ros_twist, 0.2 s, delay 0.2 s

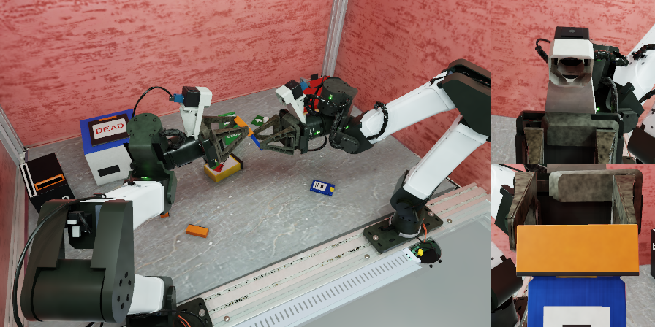R 192 -1 252, -2 100 6, 99 3 -11, 42. L 196 49 298, 4 -99 12, -99 -3 10, 51. Camera -322 261 701, 68 -30 -67, -41 -91 -1

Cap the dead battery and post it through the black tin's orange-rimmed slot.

right_twist: {linear: {x: -0.004, y: 0.011, z: 0.014}, angular: {x: 0.04, y: -0.03, z: -0.03}}
right_gripper: {position: 0.035}
left_twist: {linear: {x: -0.005, y: -0.001, z: -0.013}, angular: {x: 0.04, y: 0.05, z: -0.03}}
left_gripper: {position: 0.041}
